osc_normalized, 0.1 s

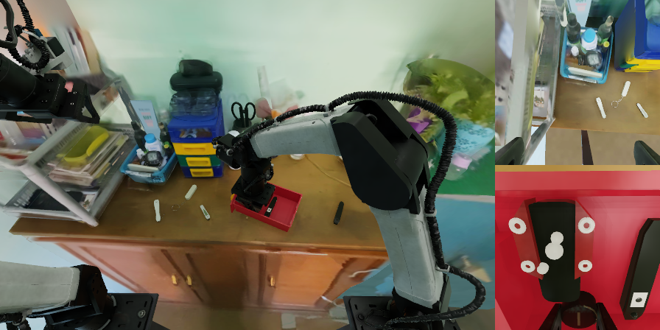R 261 -9 21, -3 -2 -100, -42 -91 3, 29. L 273 354 320, 47 0 -88, -1 -100 0, 94. Camera -79 -4 555, 69 2 -72, 1 -100 -1

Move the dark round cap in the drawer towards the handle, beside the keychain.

[0.009, 0.011, 0.002, 0.009, -0.007, 0.003, 0.50, 0.000, 0.000, 0.000, 0.000, 0.000, 0.000, -1.00]
